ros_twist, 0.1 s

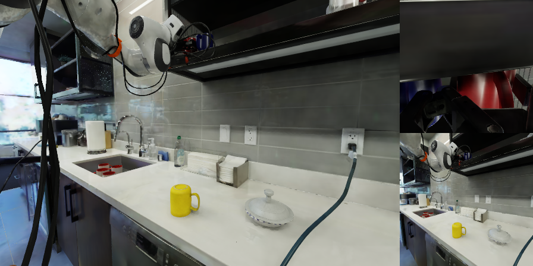R 699 187 703, 95 27 15, -27 96 4, 70. Camera 109 -429 359, 73 67 -9, 68 -74 0

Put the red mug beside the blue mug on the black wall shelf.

twist: {linear: {x: -0.006, y: 0.000, z: -0.032}, angular: {x: -0.03, y: 0.00, z: -0.02}}
gripper: {position: 0.029}
